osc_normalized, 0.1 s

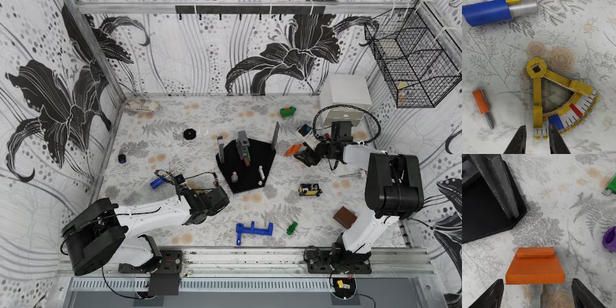R 402 -233 59, 47 53 -71, 76 -65 2, 69. L 182 190 52, 46 27 -84, 49 -87 -1, 21. Camera -125 39 903, 52 1 -86, 0 -100 -1

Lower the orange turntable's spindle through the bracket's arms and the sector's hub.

[0.000, 0.000, 0.000, 0.000, 0.000, 0.000, -0.51, 0.000, 0.000, 0.000, 0.000, 0.000, 0.000, 0.53]
